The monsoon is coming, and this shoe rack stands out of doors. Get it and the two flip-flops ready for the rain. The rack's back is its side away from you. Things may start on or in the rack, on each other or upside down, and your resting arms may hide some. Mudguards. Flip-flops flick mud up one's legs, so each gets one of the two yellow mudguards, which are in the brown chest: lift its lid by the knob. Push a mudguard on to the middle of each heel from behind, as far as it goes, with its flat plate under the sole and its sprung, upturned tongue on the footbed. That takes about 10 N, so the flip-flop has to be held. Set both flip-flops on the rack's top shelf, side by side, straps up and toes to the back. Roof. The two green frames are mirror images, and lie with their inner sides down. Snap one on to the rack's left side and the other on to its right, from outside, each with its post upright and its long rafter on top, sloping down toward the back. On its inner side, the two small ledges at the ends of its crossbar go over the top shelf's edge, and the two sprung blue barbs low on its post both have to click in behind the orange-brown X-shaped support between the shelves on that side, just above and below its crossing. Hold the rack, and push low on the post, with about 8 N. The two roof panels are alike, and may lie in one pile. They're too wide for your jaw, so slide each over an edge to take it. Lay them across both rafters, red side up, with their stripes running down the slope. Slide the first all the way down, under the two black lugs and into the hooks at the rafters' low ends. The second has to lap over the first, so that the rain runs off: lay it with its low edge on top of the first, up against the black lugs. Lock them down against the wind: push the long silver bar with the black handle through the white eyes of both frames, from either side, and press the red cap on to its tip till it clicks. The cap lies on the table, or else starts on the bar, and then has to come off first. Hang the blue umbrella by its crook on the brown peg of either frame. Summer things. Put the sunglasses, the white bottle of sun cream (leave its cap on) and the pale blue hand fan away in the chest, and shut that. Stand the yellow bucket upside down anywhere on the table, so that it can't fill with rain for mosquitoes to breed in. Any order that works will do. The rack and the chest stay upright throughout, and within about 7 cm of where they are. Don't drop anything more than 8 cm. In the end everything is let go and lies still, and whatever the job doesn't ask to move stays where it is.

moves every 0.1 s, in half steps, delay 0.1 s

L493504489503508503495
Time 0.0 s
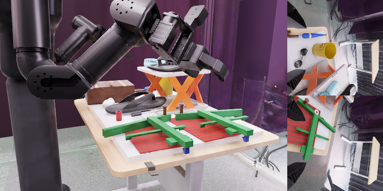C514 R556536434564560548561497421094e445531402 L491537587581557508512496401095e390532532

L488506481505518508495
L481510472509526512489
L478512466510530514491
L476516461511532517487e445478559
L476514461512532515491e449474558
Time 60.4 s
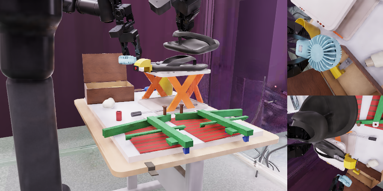C514 R538500472511571569438451561006e493463366 L486536566517595528408505540045e404463591

L452514508499484502500
L454518504497484501500
L442522508500476500500
L431528507499474502500
L434532501499476502500
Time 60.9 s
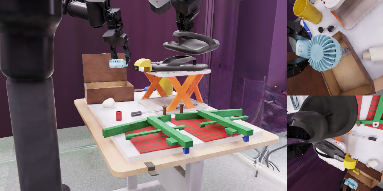C514 R538500472511571569438451561006e493463366 L472541569511595530402505520045e395466592

L434536501501472503500
L440534495499476504500
L444536490499476504500
L441540491501470504500
L450536486500478506500
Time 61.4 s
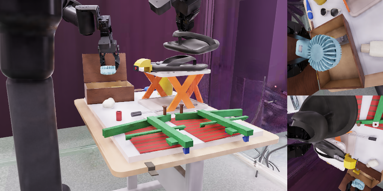C514 R538500472511571569438451561006e493463366 L457550569501594533400503494045e392470592

L452538487501478504500
L449544488501472503500
L452540487500478506500
L466548490501486504500
L474558495501488503500
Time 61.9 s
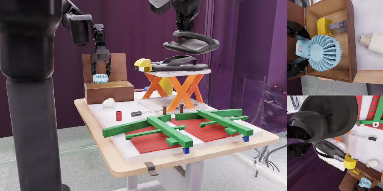C514 R538500472511571569438451561006e493463366 L447560567493594533403502475045e395476591

L476550496501490504500
L489542496
L497542497
L499538497
L499522497
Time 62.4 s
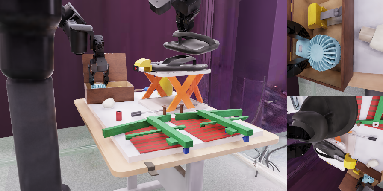C514 R538500472511571569438451561006e493463366 L444572566490594533404500471045e398482589

L501516498
L503518499
L501518498
L501514498
L501512498
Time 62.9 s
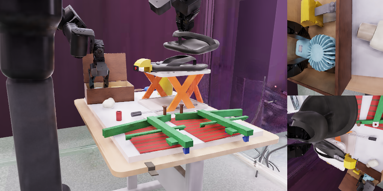C514 R538500472511571569438451561006e493463366 L443576566489594533404500471045e397485588

L503512499e489516496
L503514499e487516495
L498514499
L500506500498500499514
L501502498498500499509
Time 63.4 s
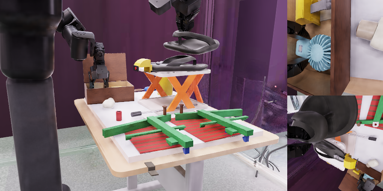C514 R538500472511571569438451561006e493463366 L444579566490594533404500471047e396488587

L501498498500500500506
hold
hold
hold
hold
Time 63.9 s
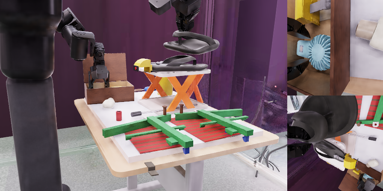C514 R538500472511571569438451561006e493463366 L444579566490594533404500471054e397487587

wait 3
L502474494
L503446491
L520432492
L532430495497500497500
L555456507495500496510
L564482517495498496510
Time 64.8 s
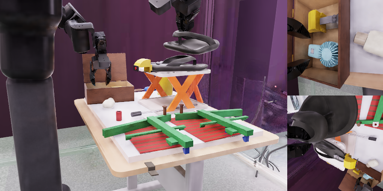C514 R538500472511571569438451561006e493463366 L449565564489595530404498471056e399482588

L561492518496498494508
L548494513
L527498508498500499500
L523500506496500499500
L525498507
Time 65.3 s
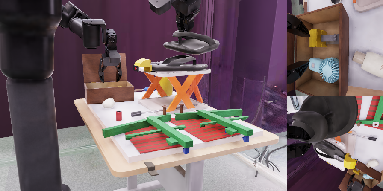C514 R538500472511571569438451561006e493463366 L460564567491596527404500471063e402481588

L524498509
L519500507498498499500
L517498506e510488502
L515498505e510488502
L515498505
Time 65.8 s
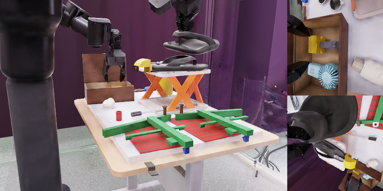C514 R538500472511571569438451561006e493463366 L464564568492596526405500470063e404481588

L513500505498500499500
L513500505
L509500505
hold
hold
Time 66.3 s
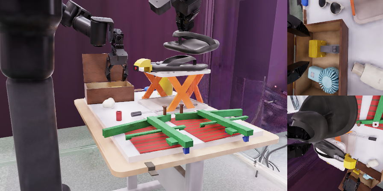C514 R538500472511571569438451561006e493463366 L467564569492596525405500470063e405480588

hold
L499516504
L497532508
L495536509
L497530509
L497524508
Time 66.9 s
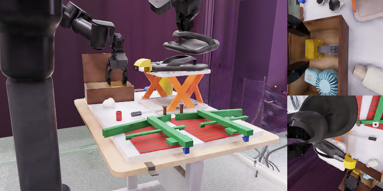C514 R538500472511571569438451561006e493463366 L466570571492597525405500470063e404482587

L497516503
L497512501
L499512502
L499512504
L499512504
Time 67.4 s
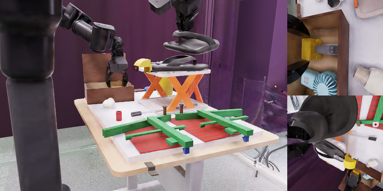C514 R538500472511571569438451561006e493463366 L466573571492597525405500470063e404484587

L499514504
L499514504
L499508502
L500502500500500500460
L500500500500500500460
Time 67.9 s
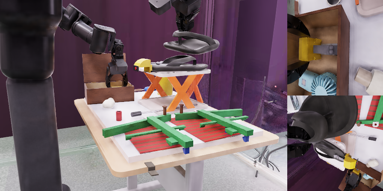C514 R538500472511571569438451561006e493463366 L466576572492596525405500470056e404485587

L500500500500500500460
L500500500500500500460
L500500500500500500460
L500500500500500500460
hold
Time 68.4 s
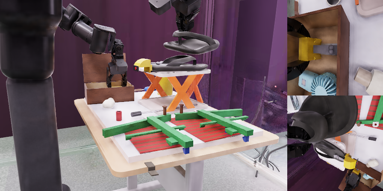C514 R538500472511571569438451561005e493463366 L466576572492596525405500470054e403484587

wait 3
R478502503497494497495 L500472500
R453504506492486493495 L500444500
R435504508489482490495 L508426503499502496490
R430502511487480489495 L508426501
R442502508488482491495 L508438501499502496490
R441502510490482492495 L518440496495506490490
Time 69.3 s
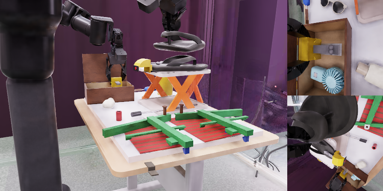C514 R524501473508577564426462555005e493462366 L466560572493597524404501471054e400478589

R435504510489482490495 L524434492490510486490
R436504511489482490495 L526436493491508484490
R437504509489482490495 L533440491490510481490
R433504509487480489495 L540440483488514481490
R437504509488482491495 L537444486489510483490
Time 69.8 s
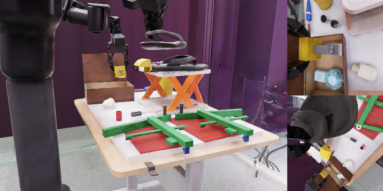C514 R508502475506583556415475546005e496461369 L473546568508599514403511480054e395472591

R442504508490484492495 L541452481492510486490
R442504508491484490495 L548454475495514490490
R438502511491482490495 L552454468497514490490
R463502508494488493495e513504522 L532470482498508495490
R473502505495492496495e510506519 L533474480499508497490
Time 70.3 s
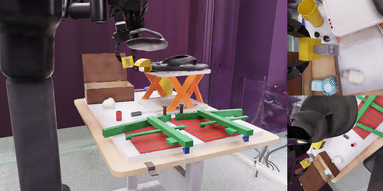C514 R494503477505587549408485536005e499460375 L483536562518598507402518490054e398470592

R466502505493492495495 L544470472501510498490
R459502506494488493495 L554462462501514496490
R475502504497492497495 L533476480501508498490
R493500502 L535478481501506498490
L545474470503510499490
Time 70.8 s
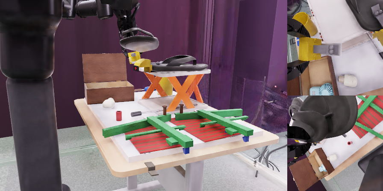C514 R488503478505588546406489531005e501460379 L493530555519598506402519498054e408470590

L555466460504514499490
L533480480502508501490
L533480480503506499490
L539478474502508501490
L541476468503510499490
